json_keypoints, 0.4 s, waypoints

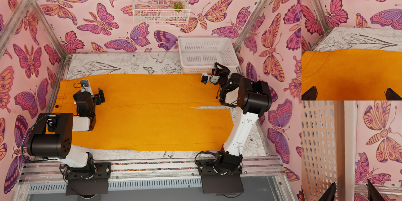R 530 -373 101, 98 18 -8, 8 0 100, 47. L 383 332 97, 92 21 -35, 20 -98 -6, 92. Camera -126 35 871, 50 -3 -87, -3 -100 1
{"right": {"points": [411.9, -395.0, 110.5, 527.1, -373.5, 67.9, 532.2, -373.2, 134.9]}, "left": {"points": [272.7, 307.2, 138.3, 393.6, 277.0, 93.4, 371.5, 386.6, 99.9]}}

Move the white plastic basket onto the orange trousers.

{"right": {"points": [413.5, -391.0, 107.6, 527.8, -370.0, 63.0, 534.4, -370.5, 129.1]}}
